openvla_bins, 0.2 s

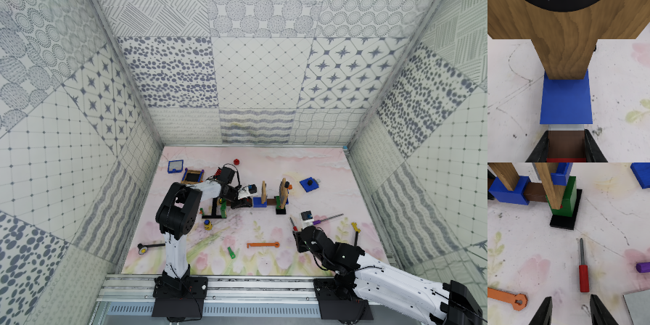R 230 290 820, -22 -7 97, 97 -13 21, 35. L 26 192 954, 73 42 53, 2 77 -64, 30. Camera 906, 0 -62 -78

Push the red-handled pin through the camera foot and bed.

129 130 129 127 129 128 103 128 128 128 128 128 128 0
